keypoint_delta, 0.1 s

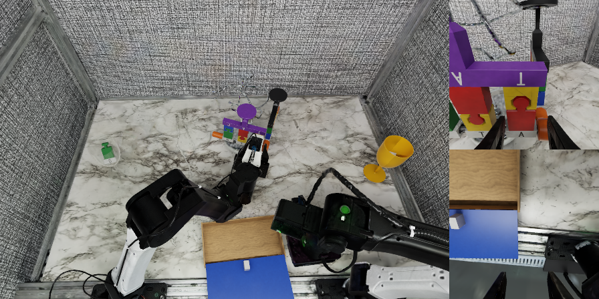R 187 687 163, -1 100 -1, 99 1 12, 42. L 101 705 497, 31 7 95, 95 2 -31, 43. Camera 844, 0 82 57, 100 0 0

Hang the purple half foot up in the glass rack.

R500500500496500499504500501 L489491468503494501494496502
